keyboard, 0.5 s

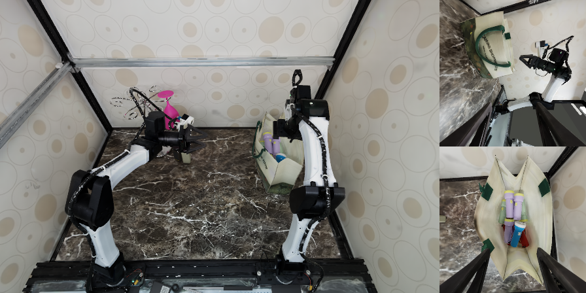R 261 583 545, 2 90 43, 100 0 -5, 75. L -59 591 523, 99 12 4, 12 -98 -15, 70. Camera 878, 1 77 64, 100 -1 0

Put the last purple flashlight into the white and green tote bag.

R> f1 w1 x1 L> x1
